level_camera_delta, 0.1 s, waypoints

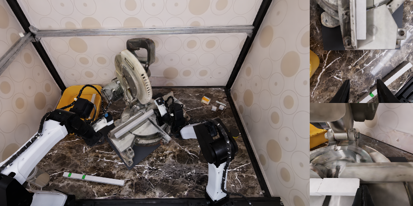R -4 776 587, -62 35 70, 75 2 66, 0. L -261 710 387, 23 95 20, 64 0 -76, 44. Camera 882, -1 77 64, 100 1 0

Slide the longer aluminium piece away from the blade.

R468497478503501501500 L501501500500500500501
